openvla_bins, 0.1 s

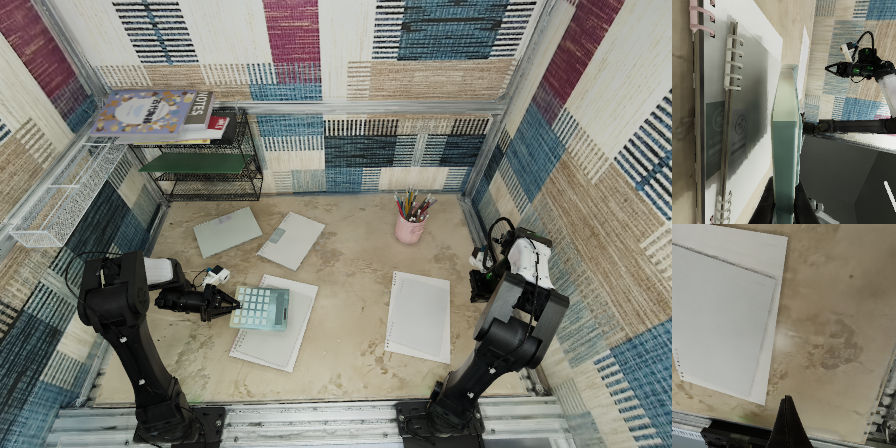R 372 201 865, -20 61 76, 98 17 12, 0. L -272 226 882, 96 17 21, 27 -64 -72, 12. Camera 905, 0 -63 -78

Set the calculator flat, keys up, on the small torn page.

128 128 128 128 128 128 0 128 128 128 128 128 128 0
